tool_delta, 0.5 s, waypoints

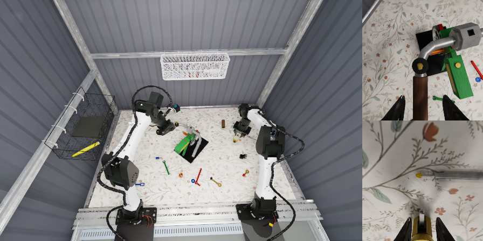R 382 865 580, -1 100 0, 83 1 -56, 32. L -68 650 496, 41 86 29, 57 0 -82, 49. Camera 898, -1 77 64, 100 1 0

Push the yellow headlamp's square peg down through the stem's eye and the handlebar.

R501498502501501499499 L499500500500500500501
